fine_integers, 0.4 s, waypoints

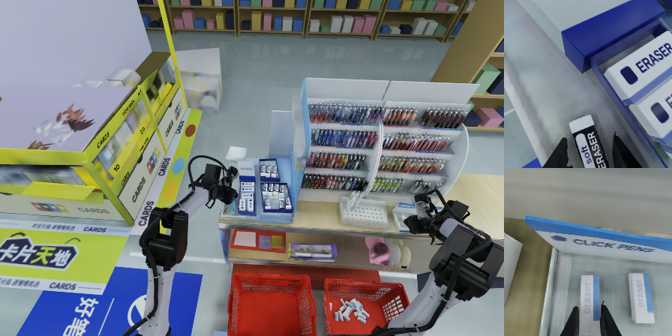R 427 -598 29, 63 0 -78, 1 -100 0, 16. L 562 123 44, 48 -45 -76, -59 -80 10, 35. Camera -62 42 892, 68 -1 -74, -1 -100 0
42683,-59792,2919,-29630,-134,-10422,1610,56241,12275,4362,25703,-7910,8990,3542

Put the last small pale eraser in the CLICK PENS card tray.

42810,-59811,2460,-29622,-135,-10440,148,56249,12274,4366,25730,-7918,8955,3406
